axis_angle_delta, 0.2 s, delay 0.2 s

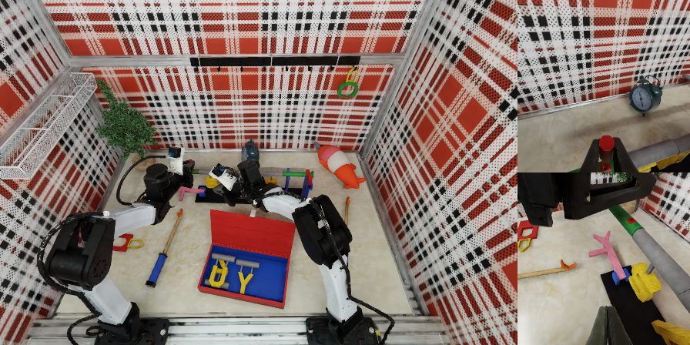R 428 85 135, 33 83 -45, 93 -37 0, 0. L 500 183 198, 93 -31 -19, -31 -95 1, 12. Camera -124 -61 882, 65 -1 -76, -1 -100 0

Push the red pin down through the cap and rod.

right position: 0.0 0.0 0.0; rotation: 0.14 -0.92 -0.36 0.1
left position: -0.1 0.0 -0.7; rotation: -0.07 0.98 0.20 0.3; gripper: 0.7
